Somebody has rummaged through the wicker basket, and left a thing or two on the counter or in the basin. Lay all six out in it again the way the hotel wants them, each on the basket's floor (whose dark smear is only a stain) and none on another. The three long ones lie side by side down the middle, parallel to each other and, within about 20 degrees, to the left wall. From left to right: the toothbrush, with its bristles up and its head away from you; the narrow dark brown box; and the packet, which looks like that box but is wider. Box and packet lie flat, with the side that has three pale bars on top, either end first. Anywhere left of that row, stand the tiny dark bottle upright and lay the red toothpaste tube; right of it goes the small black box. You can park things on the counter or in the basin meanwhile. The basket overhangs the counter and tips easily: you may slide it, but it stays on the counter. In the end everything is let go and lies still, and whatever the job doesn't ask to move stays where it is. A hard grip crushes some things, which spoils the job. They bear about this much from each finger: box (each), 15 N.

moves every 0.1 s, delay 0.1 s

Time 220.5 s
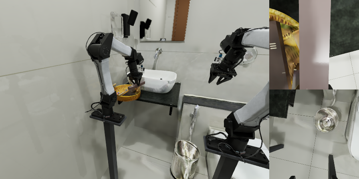C522 R606553403494591542596516478040 L504578468519595525580500440027

L472495511
L475494511501500499500
L474494513502499499500
L467493519502497499500
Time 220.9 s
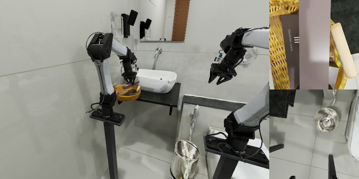C522 R606553403494591542596516478040 L493579473517595525583500444027

L476492516
L478496517502500499500
L476502518501500498500
L477504517501499498500
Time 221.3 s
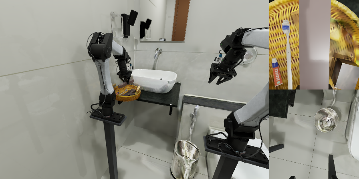C522 R606553403494591542596516478040 L483578478516595526586500449027

L484514515
L496520512504502498500
L500525509503502498500
L500528505
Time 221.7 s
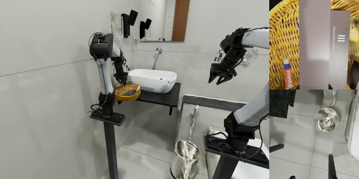C522 R606553403494591542596516478040 L477583482515595526587499451027

L501522506503501499500
L502517506504501499500
L502514506504501499500
L502512505503501499500
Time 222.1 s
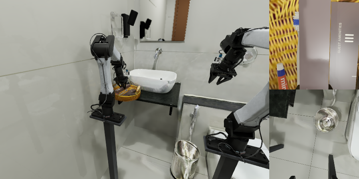C522 R606553403494591542596516478040 L477591482515596525587499450027

L501511504
L501511503
L501511502
L501511501
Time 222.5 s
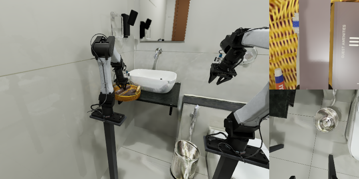C522 R606553403494591542596516478040 L477594483515595526587500450027

L501509501
L501506501
L501503501
L501502501
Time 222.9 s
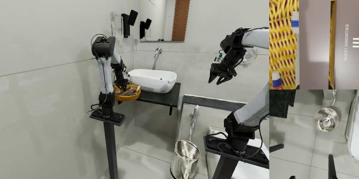C522 R606553403494591542596516478040 L477596483515595527587500450027

L501503500
L501503500
L501502499
hold
